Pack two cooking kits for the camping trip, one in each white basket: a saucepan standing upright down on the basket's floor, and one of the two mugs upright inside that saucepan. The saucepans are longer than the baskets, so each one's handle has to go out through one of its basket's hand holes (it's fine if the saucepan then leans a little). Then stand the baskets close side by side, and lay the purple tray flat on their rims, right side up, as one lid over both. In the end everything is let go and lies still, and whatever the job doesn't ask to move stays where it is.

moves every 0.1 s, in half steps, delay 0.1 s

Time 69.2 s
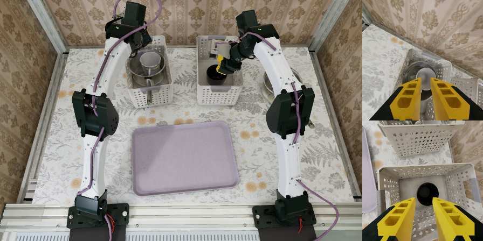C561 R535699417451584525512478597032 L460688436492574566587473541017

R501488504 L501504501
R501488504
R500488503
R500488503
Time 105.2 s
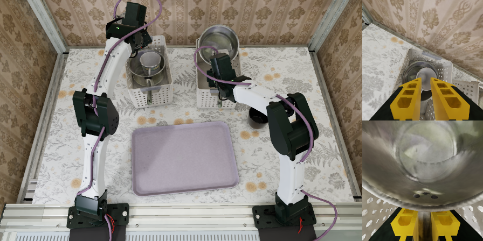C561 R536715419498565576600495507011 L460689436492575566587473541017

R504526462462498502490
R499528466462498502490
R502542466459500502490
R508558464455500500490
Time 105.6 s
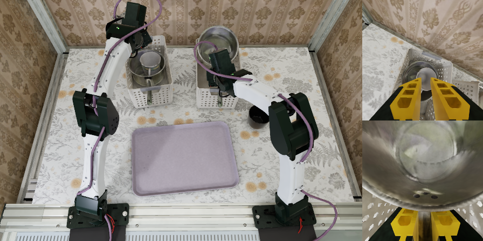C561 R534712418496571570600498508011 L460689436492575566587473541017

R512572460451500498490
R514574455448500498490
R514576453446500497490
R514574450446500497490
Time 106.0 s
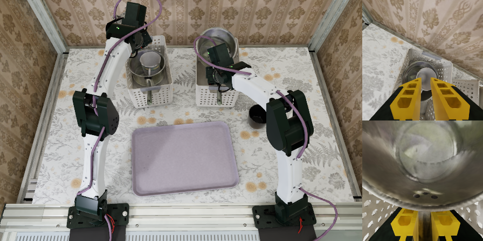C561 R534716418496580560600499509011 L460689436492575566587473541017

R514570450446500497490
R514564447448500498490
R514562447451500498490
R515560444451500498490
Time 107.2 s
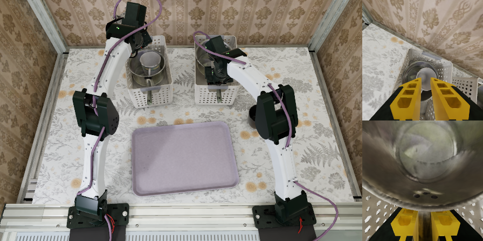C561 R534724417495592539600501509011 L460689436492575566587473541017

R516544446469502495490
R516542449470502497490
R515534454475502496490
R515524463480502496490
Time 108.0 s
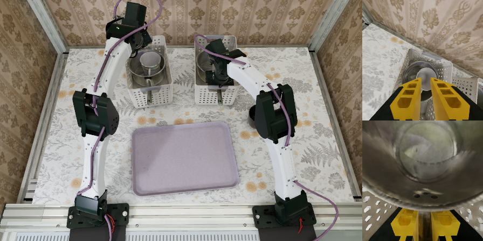C561 R535728412495595529600503508011 L460689436492575566587473541017

R508510482493500495490
R508508488495500497490
R506506492
R506506492
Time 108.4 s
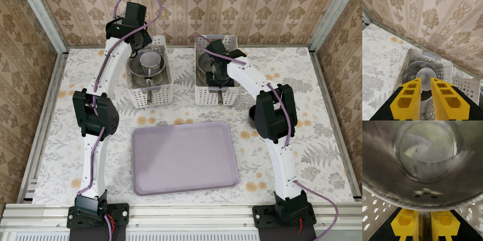C561 R535728411496596527600502508011 L460689436492575566587473541017

R505506493
R505506493
R505506493
R505506493
R505506493
R505506493
R504506496
R504504496
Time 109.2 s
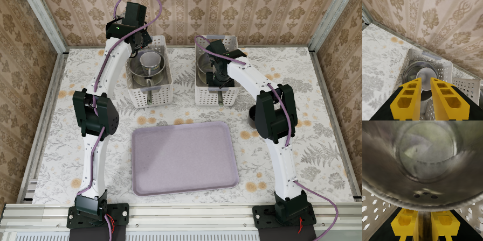C561 R536728411496596527600502508011 L460689436492575566587473541017

R504504496
R503506497497498497523
R503504497499500499523
R503506497499500499519
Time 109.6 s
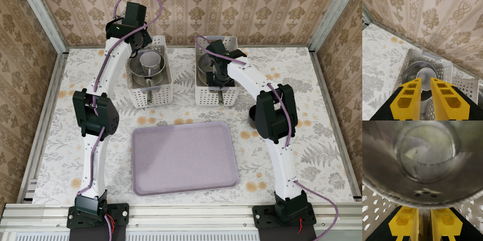C561 R536728411496596527600502507032 L460689436492575566587473541017

R497504497
R497504497
R497504497
R497504497
R497504497
R499478499
R499454499
R499412499504498502500
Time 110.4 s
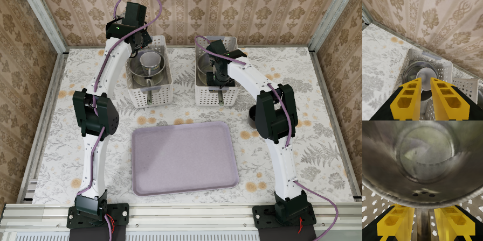C561 R537728410497597526600501507033 L460689436492575566587473541017

R494374505514498506500
R491344508521498511500
R490316506528498513500
R491334508526498514500
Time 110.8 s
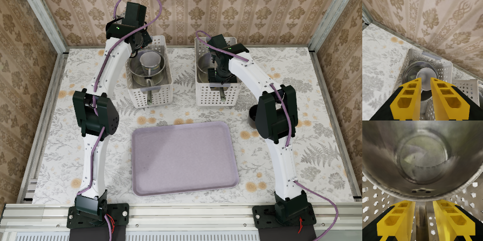C561 R537717410498596527600500507033 L460689436492575566587473541016

R500336494528506513500
R512356481524512508500
R532394461517526501500
R544414450517538498500
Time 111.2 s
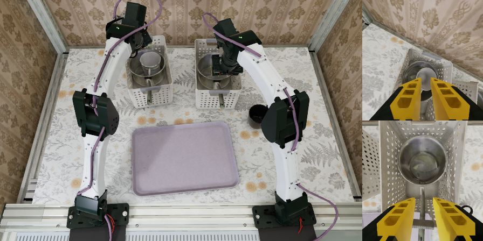C561 R539697408496593536600503504033 L460689436492575566587473541016

R555440438517546495500
R559464437517548495500
R535476464517536498500
R528478475521536500500
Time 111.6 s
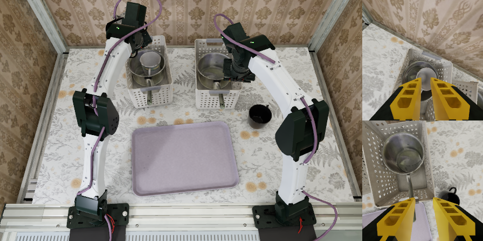C561 R550694394510593536599496483033 L460689436492575566587473541016

R530480476525536502500
R525480477523532501500
R530486479525534502500
R532498485530538500500
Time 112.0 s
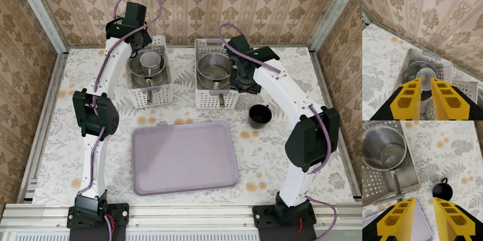C561 R556695388519591537595493469033 L460689436492575566587473541016

R529506488524534500500
R527516500524534500500
R519518515527534503500
R520526514524532503500
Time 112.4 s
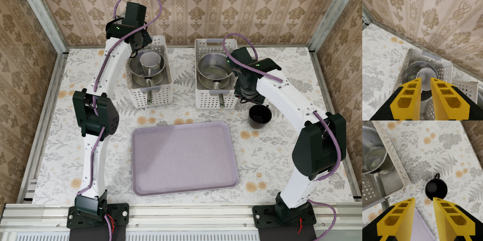C561 R563703382528589536589490455033 L460689436492575566587473541016

R516516518522528504500
R510506523524524506500
R510500526522520504500
R510500526520518504500
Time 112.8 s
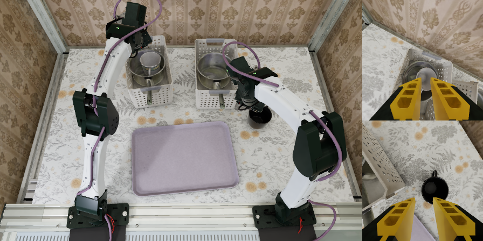C561 R565709381532588535584491446033 L460689436492575566587473541016

R508498525518516503500
R507500523517514504500
R504502520515512502500
R504504520513512502500
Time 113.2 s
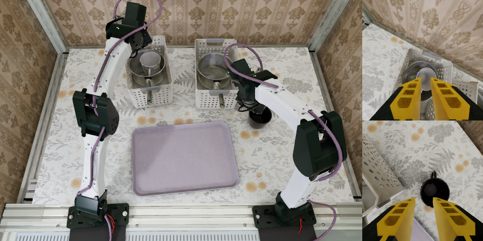C561 R567711382533587536581493442033 L460689436492575566587473541016

R506502522513512502500
R503500521513510502500
R503500519511508501500
R500498518511506501500
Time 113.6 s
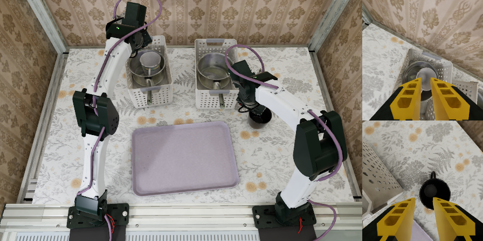C561 R567712382534587536579494440033 L460689436492575566587473541016

R499496520510506502500
R499494520510506502500
R497492518508506501500
R499494517508504501500
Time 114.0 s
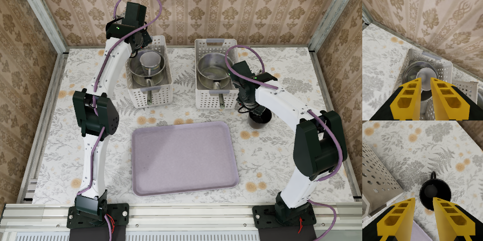C561 R568713383534586537579495438033 L460689436492575566587473541016

R499494514506502500500
R497496511
R498498507
R497498505
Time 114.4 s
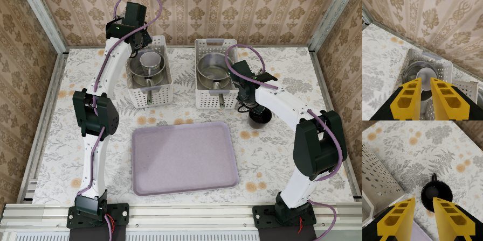C561 R568712384535586538578496438033 L460689436492575566587473541016

R498496504
R498494504
R498494504
hold
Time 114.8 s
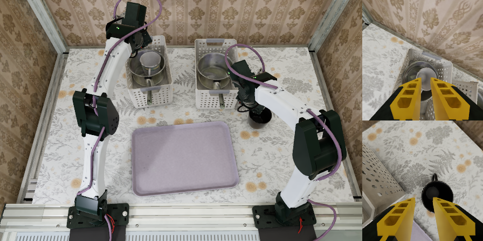C561 R567712384535585539578497437033 L460689436492575566587473541016

hold
hold
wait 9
R513500494501496501500
R526498487504490502500
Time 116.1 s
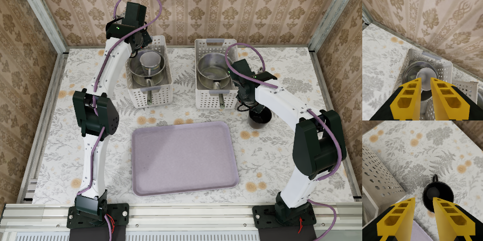C561 R568712385535585539578497437033 L460689436492575566587473541016

R545498476508482503500
R552492468512474505500
R531482481514476506500
R516480491517474507500
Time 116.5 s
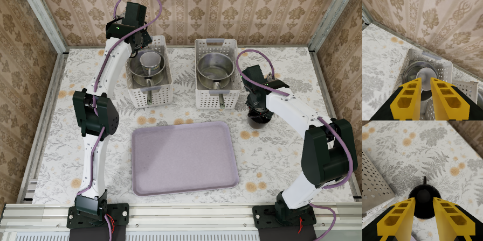C561 R578712380534584542581497441033 L460689436492575566587473541016

R507488493515474505500
R514498482514474504500
R515494487514478504500
R502490496512482505500
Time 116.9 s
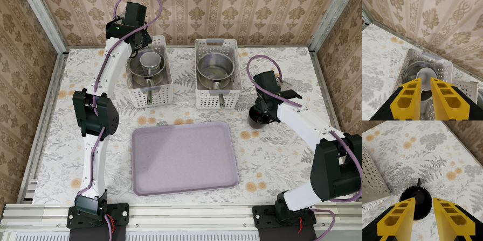C561 R582712377530583548586499448033 L460689436492575566587473541016

R497490500512482505500
R495494497512482505500
R501496492512484505500
R501492492514484504500
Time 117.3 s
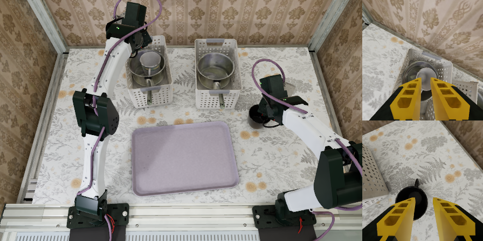C561 R584712376528581551588500453033 L460689436492575566587473541016

R500490494514484504500
R498492494514486504500
R494492500511488503500
R490494501510490505500
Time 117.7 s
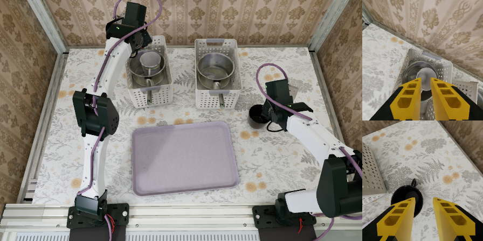C561 R586712375527580554590500456033 L460689436492575566587473541016

R487494503508492506500
R489494502508492506500
R490494501508494506500
R490494501508494506500
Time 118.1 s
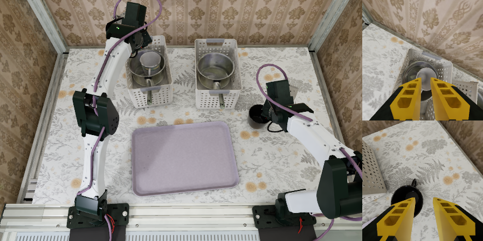C561 R585712375526579555590501457033 L460689436492575566587473541016

R490494501507496505500
R493496501505496503500
R496498501
hold
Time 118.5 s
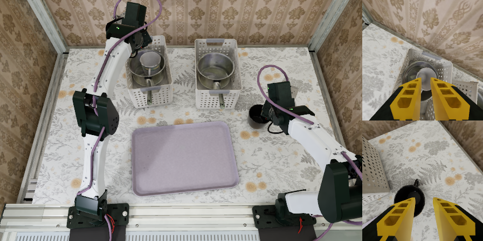C561 R584711375523578558591504459033 L460689436492575566587473541016

hold
hold
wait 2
R500524500
R499542501
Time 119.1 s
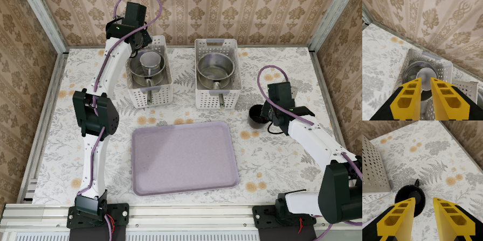C561 R584712375522578559591504459033 L460689436492575566587473541016

R499542501
R497540505
R497538511
R497544508
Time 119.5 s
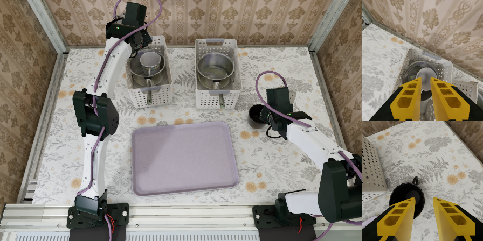C561 R584717375522578559591504460033 L460689436492575566587473541016

R498534507
R498528507
R498524507
R498530504
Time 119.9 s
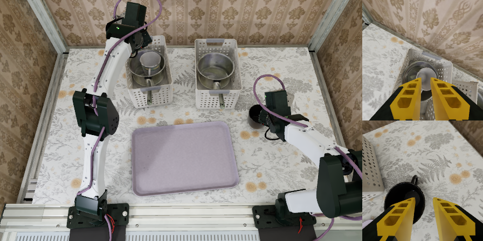C561 R584720375522577560591505460033 L460689436492575566587473541016

R497534503
R497532503
R497530503
R499524501
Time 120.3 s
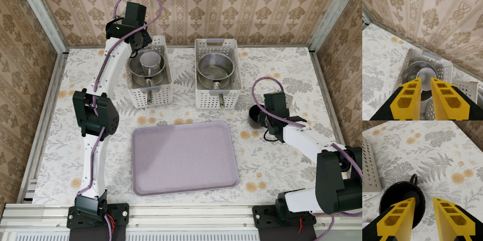C561 R584724375522577559591505460033 L460689436492575566587473541016

R500520500
R500516500
R500516500
R500516500
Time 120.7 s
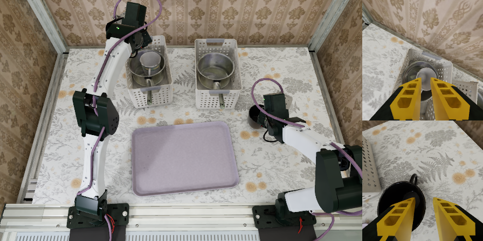C561 R584724375522577560591505460033 L460689436492575566587473541016

R499516499
R500514497
R501506499
hold
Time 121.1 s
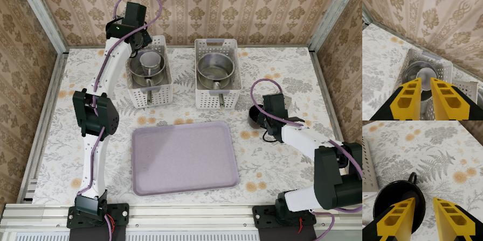C561 R584726375522578558591504459033 L460689436492575566587473541016

hold
hold
R500500500500502500466
R500500500500502500466
R501502499499502499487
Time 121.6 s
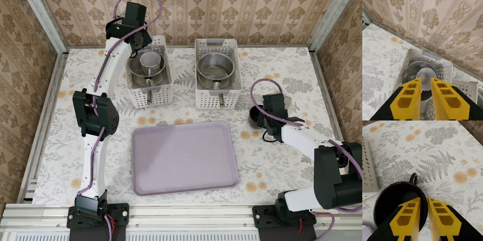C561 R584726376523578559591504459009 L460689436492575566587473541016

R500502497499502501491
R500502497499502501491
R500502497499502501491
hold
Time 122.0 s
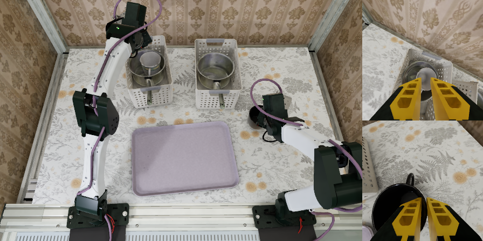C561 R584726376523578559591504459009 L460689436492575566587473541016

hold
hold
hold
R499474499
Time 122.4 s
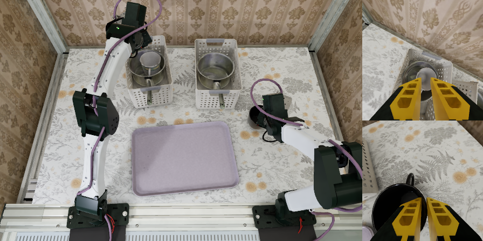C561 R584726376523578559591505458009 L460689436492575566587473541016

R499446499
R498406515500498500491
R495366537508496501491
R492330569518494503491
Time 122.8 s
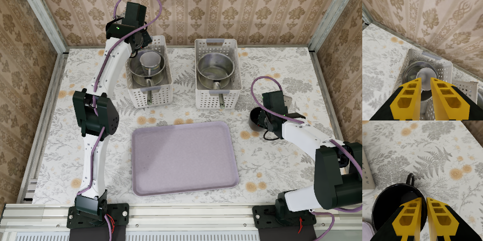C561 R584721375524582552591500458009 L460689436492575566587473541016

R492360558521494503491
R492368558518492503491
R489384557510490502491
R482370580513490502491
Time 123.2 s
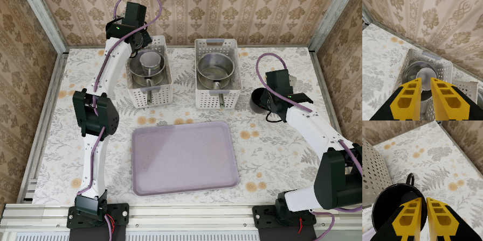C561 R583704383523579556591503459009 L460689436492575566587473541016

R470370602518490503491
R461384604518490503491
R452414593514488504491
R444432584514488504491
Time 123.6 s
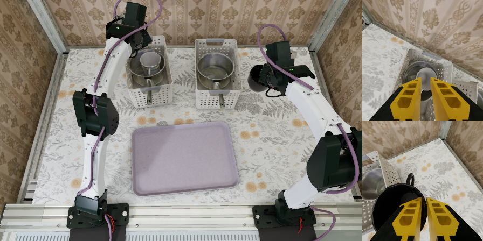C561 R578689400521577561592506461009 L460689436492575566587473541016

R443440577514490504491
R458444556514492504491
R460442560518494505491
R455442564518496505491
